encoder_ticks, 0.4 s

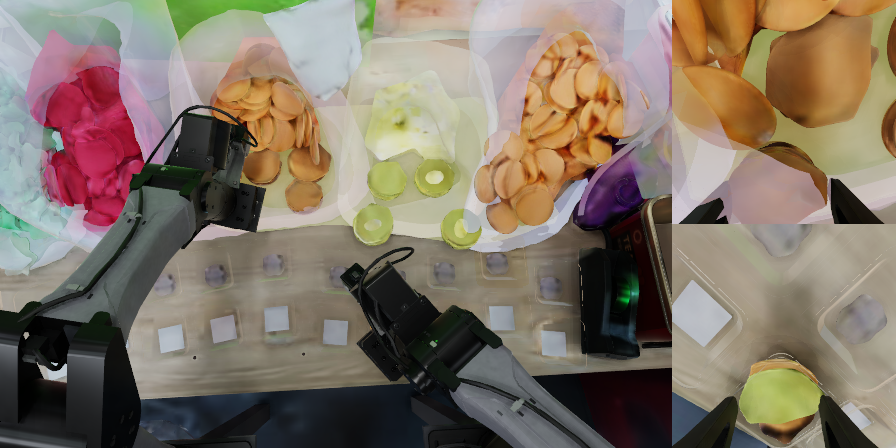R joints 38 75 42 -47 1 -1, 179 -85 42, 13 10 -99, 63 -78 0, 60. L joints -11 110 72 -37 2 4, 394 151 24, 25 -8 -97, -27 -96 1, 69. Camera 149 -6 761, 27 -1 -96, -5 -100 -1
2477,2902,2524,1516,2054,2036,60,1919,3294,2872,1622,2071,2092,69

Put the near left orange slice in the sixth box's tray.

2409,2969,2671,1469,2065,2067,65,1918,3295,2867,1642,2071,2091,70
